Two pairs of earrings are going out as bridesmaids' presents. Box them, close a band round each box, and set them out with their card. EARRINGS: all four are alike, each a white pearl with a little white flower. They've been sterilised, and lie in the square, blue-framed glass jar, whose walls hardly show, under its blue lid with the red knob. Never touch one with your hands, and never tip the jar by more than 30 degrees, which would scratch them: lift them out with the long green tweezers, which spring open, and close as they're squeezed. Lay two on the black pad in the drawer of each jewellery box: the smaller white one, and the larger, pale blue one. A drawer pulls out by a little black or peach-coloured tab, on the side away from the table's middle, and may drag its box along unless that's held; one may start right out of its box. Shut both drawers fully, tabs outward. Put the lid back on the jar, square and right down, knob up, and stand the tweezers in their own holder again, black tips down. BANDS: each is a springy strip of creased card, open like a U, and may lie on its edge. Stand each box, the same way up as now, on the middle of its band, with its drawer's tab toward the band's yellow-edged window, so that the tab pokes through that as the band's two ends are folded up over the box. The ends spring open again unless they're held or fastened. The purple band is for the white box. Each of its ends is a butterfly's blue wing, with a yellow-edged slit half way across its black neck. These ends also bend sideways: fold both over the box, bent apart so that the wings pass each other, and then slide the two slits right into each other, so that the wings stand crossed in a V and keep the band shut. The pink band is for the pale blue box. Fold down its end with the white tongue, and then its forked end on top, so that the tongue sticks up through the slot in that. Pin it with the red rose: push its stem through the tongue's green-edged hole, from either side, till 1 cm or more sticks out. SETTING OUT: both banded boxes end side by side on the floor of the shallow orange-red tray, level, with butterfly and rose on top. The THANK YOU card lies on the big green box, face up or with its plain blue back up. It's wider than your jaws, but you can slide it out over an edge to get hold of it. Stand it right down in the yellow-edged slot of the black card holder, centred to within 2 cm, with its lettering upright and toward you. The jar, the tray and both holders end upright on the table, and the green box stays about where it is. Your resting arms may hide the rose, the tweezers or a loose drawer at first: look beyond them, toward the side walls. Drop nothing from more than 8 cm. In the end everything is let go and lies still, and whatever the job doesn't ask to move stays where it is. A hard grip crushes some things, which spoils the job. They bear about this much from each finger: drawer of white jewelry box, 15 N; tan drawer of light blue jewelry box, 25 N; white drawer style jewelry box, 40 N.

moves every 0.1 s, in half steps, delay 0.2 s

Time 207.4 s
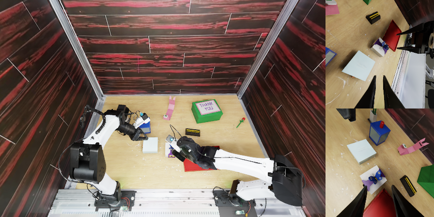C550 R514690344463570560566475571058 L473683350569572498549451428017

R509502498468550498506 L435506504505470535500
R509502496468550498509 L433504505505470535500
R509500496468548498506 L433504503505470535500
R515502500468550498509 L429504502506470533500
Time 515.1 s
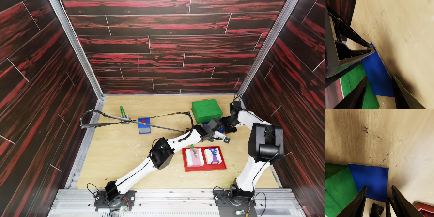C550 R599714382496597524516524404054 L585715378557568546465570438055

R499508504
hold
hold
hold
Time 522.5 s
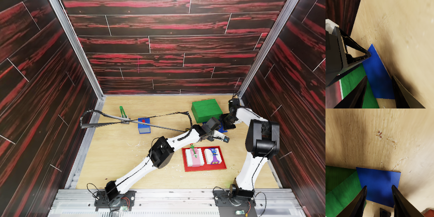C550 R599714389497597526515526405054 L586715379562566542466571439055

R491458512508498502500 L470502560510488503500
R491456512508498502500 L468502558510488503500
R490460506505498503500 L467502547509488504500
R491464502 L469502539509486506500
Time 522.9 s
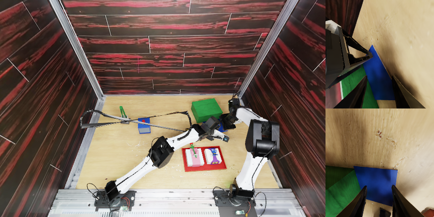C550 R599714389497597526515526405054 L587715380564564541466572440055

R493468496501498502500 L469504531506486508500
R492470492499498502500 L470504521505486512500
R493470494 L470504521505486512500
R492470498 L469504523505486512500
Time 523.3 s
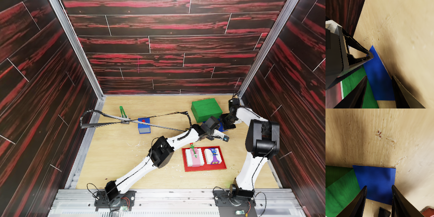C550 R599714388497597524515525404054 L587715380565564542467573440055

R494468500 L469504523505486512500
R493468502 L469504523505486512500
R493468502 L469504523505486512500
R493468502 L469504523505488512500
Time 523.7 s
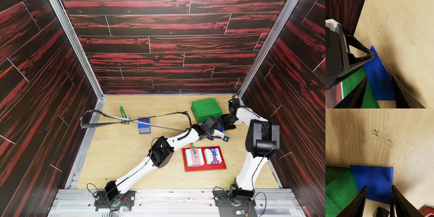C550 R599714388496597523515523404054 L587715380565564542467573440055

R493468502 L469504523505488512500
R495468503 L469504523505486512500
R495468503 L469504523505486512500
R495468505506498502500 L469504523505488512500
R494468507508498502500 L469504523505488512500
R494468507508498502500 L469504523505486512500
R494468507508498502500 L469504523505486512500
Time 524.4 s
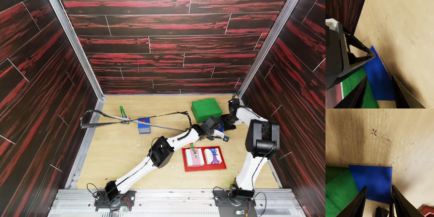C550 R599714387496597522515523404054 L587715380565564542467573440055

R496478499504494501500 L484500512508482510500
R498490491502492501500 L499496502510478509500
R497498489500490500500 L495490495510478509500
R498506485499492502500 L491486485507484506500
R498506493502494501500 L487486478503490505500
R497508497504494501500 L485486469498494506500
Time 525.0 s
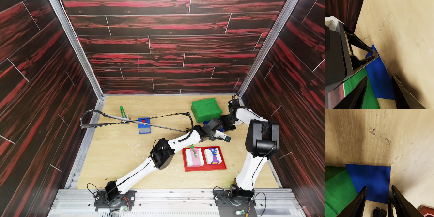C550 R599716385496598521518521404054 L588715381560562550470575441055

R495506503504496501500 L486490467498496506500
R497508503504496501500 L486494465496498507500
R498506506 L488498474496498509500
R498510501 L491504481493498511500
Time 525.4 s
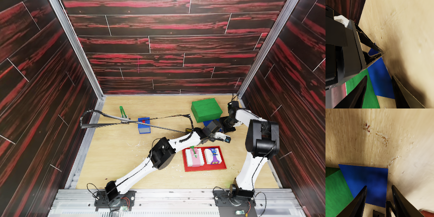C550 R599718385496598521519522404054 L587714380560560553474578443055

R498512501 L489506485493500511500
R496516499 L493510488494500509500
R498514499 L496510484494502509500
R497510497 L498510485496502509500
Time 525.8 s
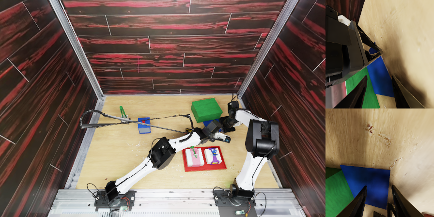C550 R599718386496597523519523405054 L587715380559561553473577442055

R497510497 L496510484496502509500
R497510497 L496510484496502507500
R499510498 L496510482496502507500
R499510498 L496510482496502507500
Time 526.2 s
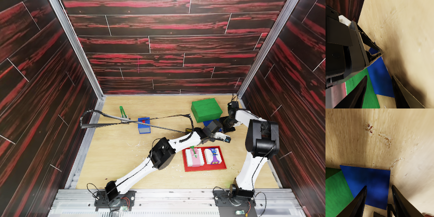C550 R599718386496597523519523405054 L587715380559561553473577442055

R497510497 L496510482496502507500
R497510497 L496510482496502507500
R497510497 L496510482496502507500
R497510497 L496510484496502507500
R497510497 L493510486496502507500
R497510497 L495508488497500505500
R497510497 L494508490497500505500
R497510497 L494508490497500505500
R497510497 L492508490497500505500
R499510498 L494508490497500505500
R499510498 L492508490497500505500
R497510497 L492508492497500505500
R497510497 L492508492497500505500
R497510497 L492508490496500507500
R497510497 L492508490496500507500
R495512503 L495508486497500505500
R496512509 L494508484497500505500
R494512515 L495508480497500505500
R495512519 L496508476495500505500
R494510523 L496508474494502507500
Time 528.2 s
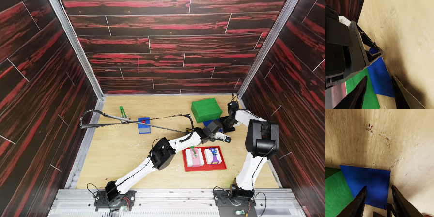C550 R599718386496597522520522405054 L587715380559560554473577442055

R492510523 L495508470494502507500
R492508523 L496508468492502506500
R491506520 L496508468492502506500
R491506520 L496508468492504506500
